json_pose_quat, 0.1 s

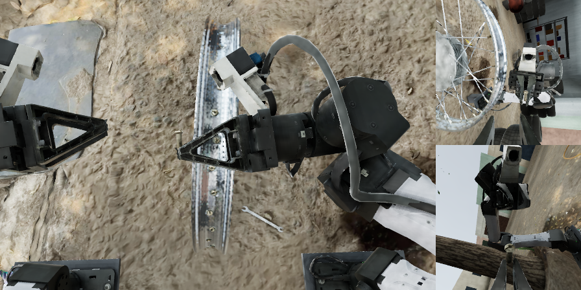R 172 26 529, -15 99 8, 27 12 -96, 6. L 202 138 532, 27 -93 -25, -20 -31 93, 26. Camera 60 -1 870, 33 -2 -94, -3 -100 1
{"right": {"position": [0.172, 0.026, 0.529], "rotation": [0.733, -0.662, -0.148, -0.051], "gripper": 0.006}, "left": {"position": [0.202, 0.138, 0.532], "rotation": [0.588, 0.791, 0.001, 0.171], "gripper": 0.026}}

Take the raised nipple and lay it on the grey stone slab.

{"right": {"position": [0.159, 0.039, 0.554], "rotation": [0.749, -0.638, -0.172, -0.042], "gripper": 0.000}, "left": {"position": [0.180, 0.119, 0.557], "rotation": [0.609, 0.774, -0.020, 0.174]}}
